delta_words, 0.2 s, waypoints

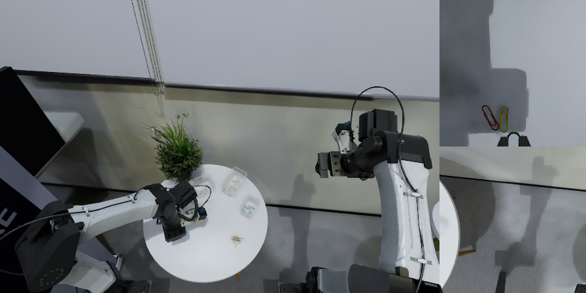R 345 494 390, 1 87 49, 100 -1 -1, 92. L -142 751 299, 7 100 1, 36 -2 -93, 9. Camera 806, 1 72 70, 100 -1 0

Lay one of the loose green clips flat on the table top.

R right 0 L left 2 up 7 tipaway 1 ccw 2 close 5
